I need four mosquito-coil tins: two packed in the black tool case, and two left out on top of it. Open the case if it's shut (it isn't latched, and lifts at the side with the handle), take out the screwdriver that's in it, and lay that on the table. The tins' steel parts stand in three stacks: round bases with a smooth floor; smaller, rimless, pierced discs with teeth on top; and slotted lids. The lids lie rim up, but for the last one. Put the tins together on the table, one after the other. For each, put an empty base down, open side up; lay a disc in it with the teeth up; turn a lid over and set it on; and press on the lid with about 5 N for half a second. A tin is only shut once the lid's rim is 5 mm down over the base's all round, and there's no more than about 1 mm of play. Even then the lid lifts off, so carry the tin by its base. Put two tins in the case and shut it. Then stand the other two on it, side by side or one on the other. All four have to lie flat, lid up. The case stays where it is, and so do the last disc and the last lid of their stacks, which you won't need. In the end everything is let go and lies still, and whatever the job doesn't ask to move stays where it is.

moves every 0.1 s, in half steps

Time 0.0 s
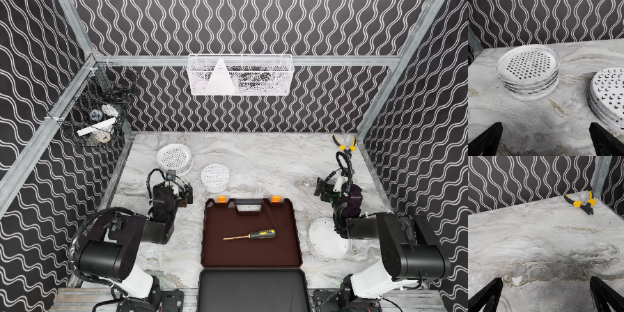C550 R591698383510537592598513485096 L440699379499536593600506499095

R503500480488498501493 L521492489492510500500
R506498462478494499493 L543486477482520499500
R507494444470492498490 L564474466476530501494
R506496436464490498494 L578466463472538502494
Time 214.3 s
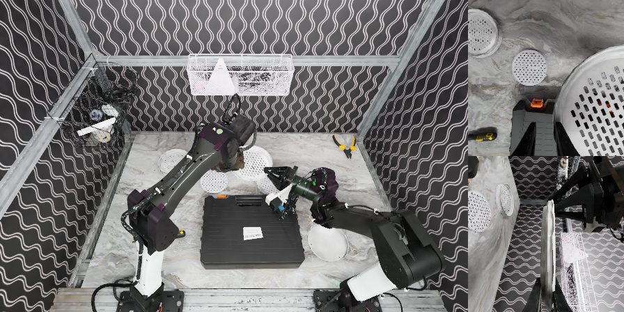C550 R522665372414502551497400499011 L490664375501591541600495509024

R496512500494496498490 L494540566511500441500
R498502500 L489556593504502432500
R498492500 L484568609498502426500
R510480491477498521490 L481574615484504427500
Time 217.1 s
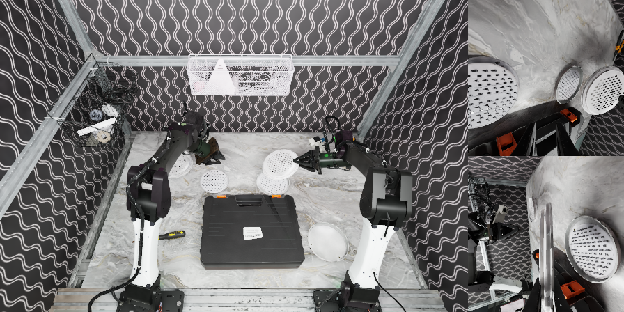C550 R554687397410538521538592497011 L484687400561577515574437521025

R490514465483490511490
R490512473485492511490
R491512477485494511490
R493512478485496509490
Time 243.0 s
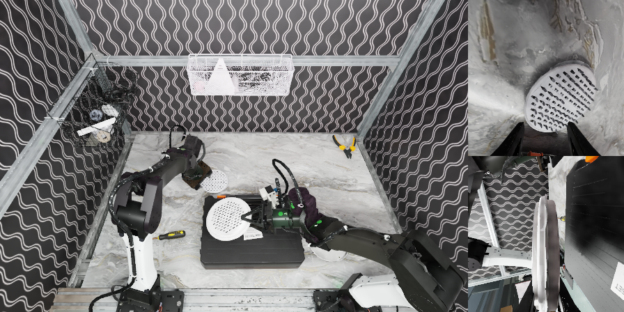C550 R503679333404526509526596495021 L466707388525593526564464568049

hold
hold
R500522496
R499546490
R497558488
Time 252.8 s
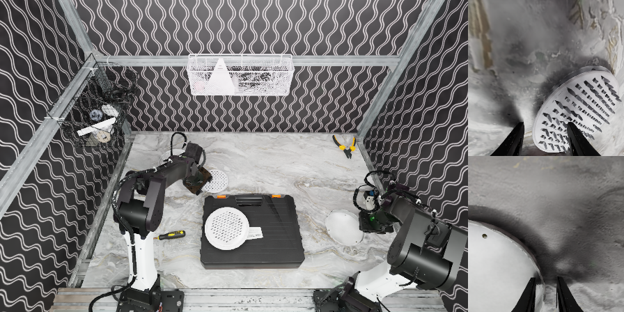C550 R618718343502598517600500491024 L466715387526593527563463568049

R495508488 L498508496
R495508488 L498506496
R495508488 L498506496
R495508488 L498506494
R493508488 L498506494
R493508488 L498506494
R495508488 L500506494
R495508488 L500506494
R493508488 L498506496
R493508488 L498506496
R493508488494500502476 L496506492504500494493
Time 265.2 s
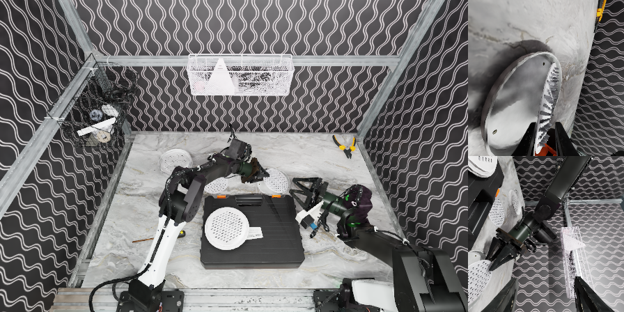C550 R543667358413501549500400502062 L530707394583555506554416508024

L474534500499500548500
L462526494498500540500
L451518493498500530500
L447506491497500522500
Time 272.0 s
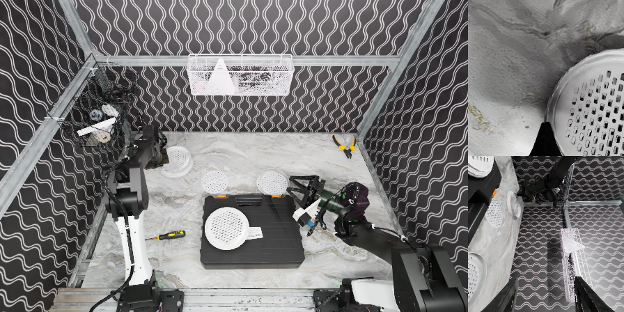C550 R539666360412501548500400502062 L411713415486590541594499533002

R434504540 L502504492
R460504530500506500500 L500502494
R483504521502508500500 L500502494
R497504512502508500500 L502476494
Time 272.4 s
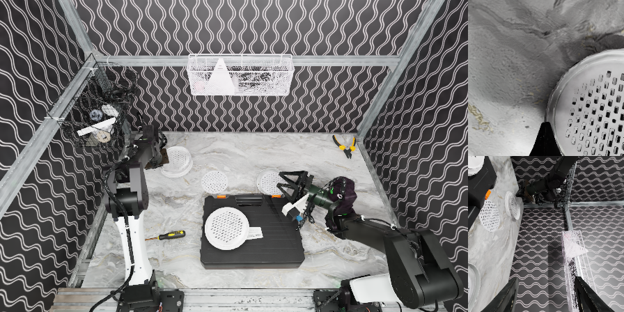C550 R533666364413501549500400502062 L411713415486590541594499533002

R496504508 L500448494
R494506504 L511424489
R494506502 L521400491
R494506500 L559388482508504502499
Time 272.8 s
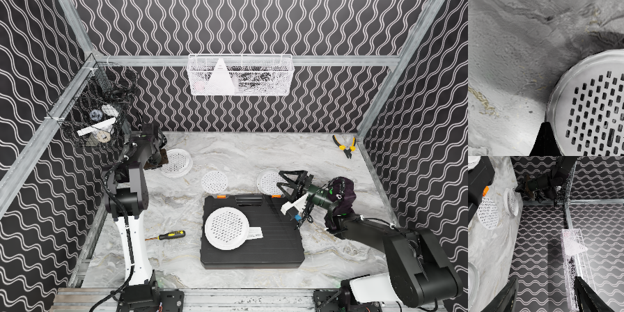C550 R533666364413501550500400502062 L412712411487593534594501533002

R496504500 L593378472514508503499
L624370465518510503499
L634376458518510501499
L624390457514506501499
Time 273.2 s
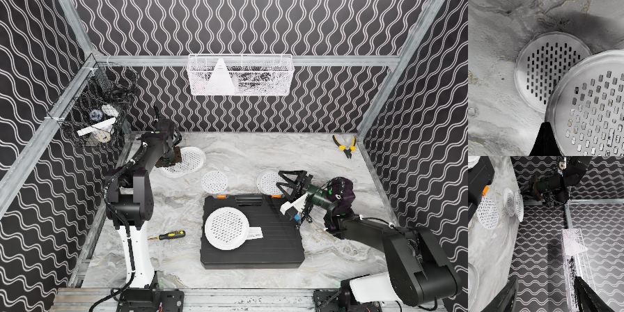C550 R532667365414501550500400501062 L432698404490593536597501524002

L611402453512504501499
L609408449510502501499
L607408446510502501499
L613404443512502499499
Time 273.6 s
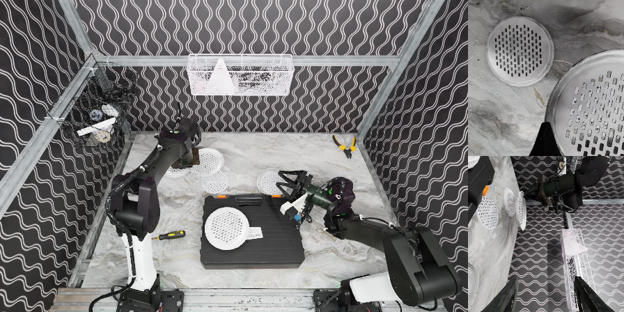C550 R532667365414501550500400501062 L452690395492593535598502517002

L615400445514502499499
L613392449516500499499
L611386453518500497499
L611384453518500497499
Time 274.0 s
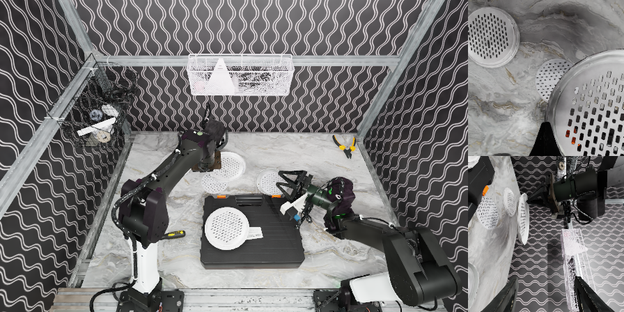C550 R532667365414501550500400501062 L473681385494593536599503510002

L607390450516500497499
L593402454514498497499
L580424459510496499499
L541460476504492502499
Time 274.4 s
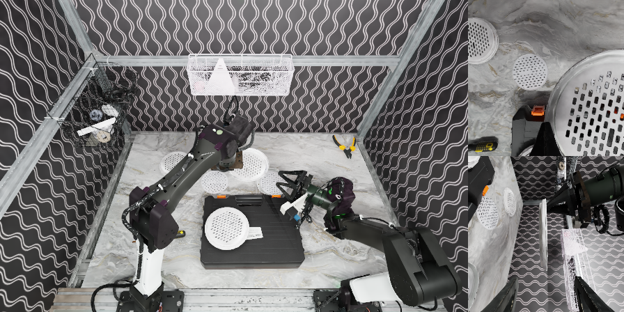C550 R532667365414501550500400501062 L491667378499591541600500504002

L511482489502490504499
L492488500504490502499
L488480509508492500499
L495476512510494497499
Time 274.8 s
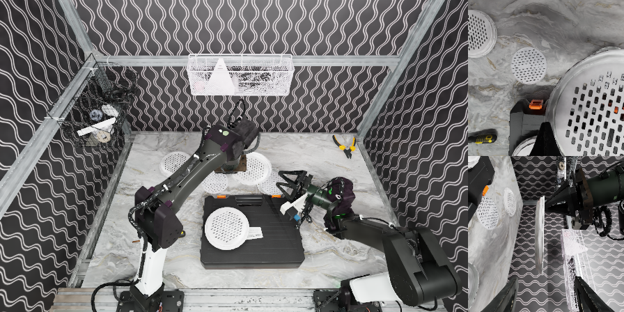C550 R532667365414501550500400501062 L492668375496592538600502505002

L495476512510494497499
L497476512510494497499
L498478508508496498499
L498484506506498498499
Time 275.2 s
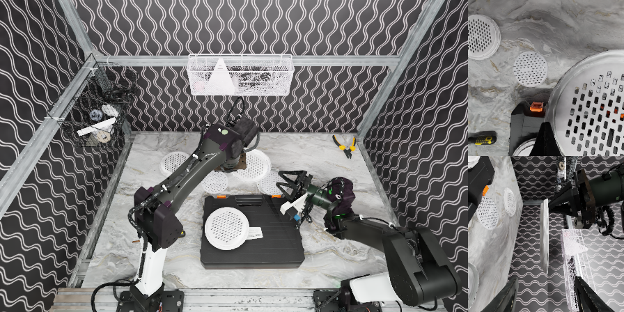C550 R532667365414501550500400501062 L491666377495591541600501508002

L500492502
L500494500
L500494500
L500496500
L500496500
L502496500
L502496500
L502496500
L502496500
L502496500
L500496498
L500496498
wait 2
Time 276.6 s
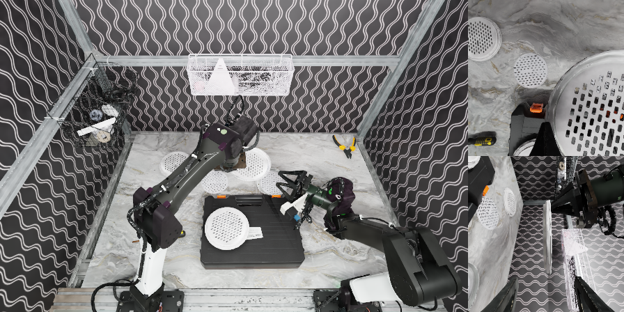C550 R532667364414501550500400501062 L491665377496590542600501508002

hold
hold
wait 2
R485496515500500498500
R470490530502500494500
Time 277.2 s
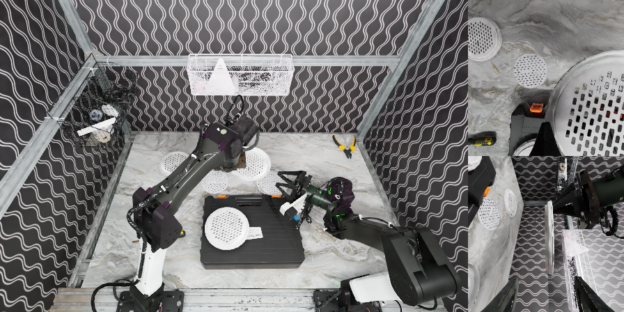C550 R531668365413502549499400503062 L491665377496590542600501508002

R456484543504500494500
R457474551508504494500
R461480546506506496490
R462488540504506498490
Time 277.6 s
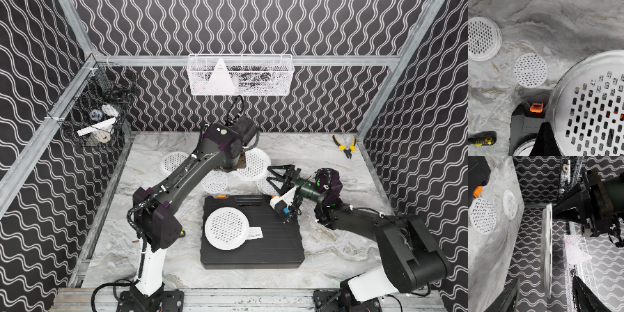C550 R523666370412504548496400501055 L491665377496591542600501508002

R478490529504506498494
R491488523504506500500
R501482518504506500460
R503480516506504502460
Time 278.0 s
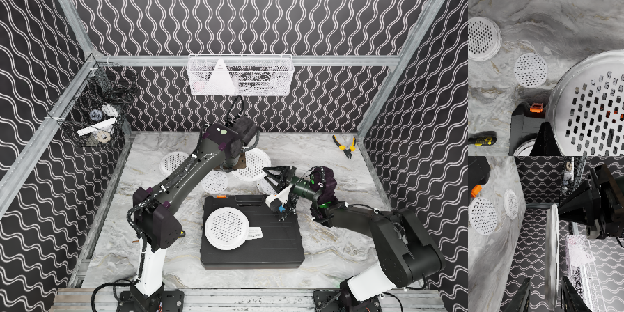C550 R521668371413506548495400502034 L491665377496591542600501508002

R501480514506504502466
R503482512504504502487
R501482512506504502489
R503484510504502502489
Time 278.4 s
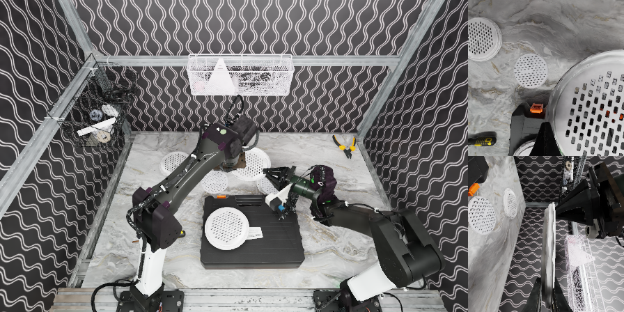C550 R521667372413506549495400502011 L491665377496590543600501509002

R502486508504502502489
R502488506 L504504496
R502490506 L502504496
R502490506 L502504498
R502490506 L500504498
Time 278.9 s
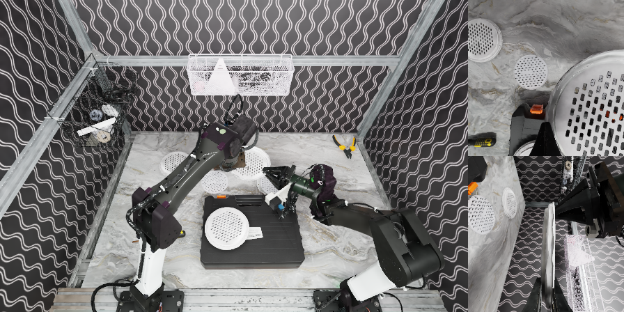C550 R521666372413505549495400502011 L490665378496590543600500509002

R502490504 L500504498
R502490502 L500504498
R502490502 L500504498
R502490502 L500504498
R500490502 L500504498
R500492500 L500504498
R500492500 L500506496
R502494500 L500506496
R502494500 L500506498
R502494500 L500506498
R500494500 L500506498
R500494500 L500506498
R500494500 L500504498
R502494500 L500504498
R502494500 L500504498
R500496500 L500504500
R500496500 L500504500
R500496500 L500504500
R502496500 L500504500
R500496500 L500504500
R500496500 L500504500
L500504500498500502523
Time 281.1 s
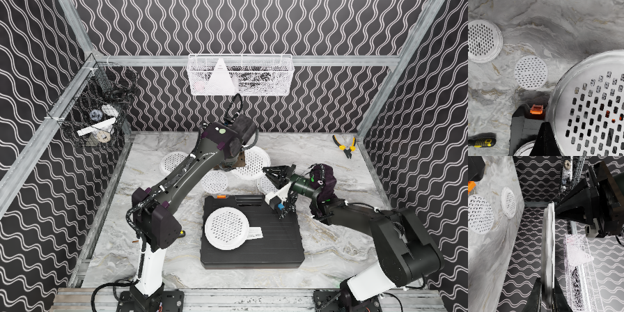C550 R521666373413505549495400501011 L490664378496590544600500509002

L500504500498500502523
L498504500500500502517
R498500494 L502504504
R498500492 L502480492
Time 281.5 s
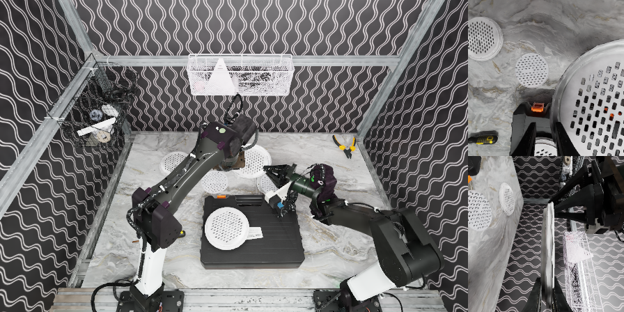C550 R521665374414504551495400501011 L490664377496591542600501509024

R496500492 L503454482502500498500
R496500492 L500468496507500486500
R496506492 L495490514512498471500
R498514494494496496490 L490524539511498455500
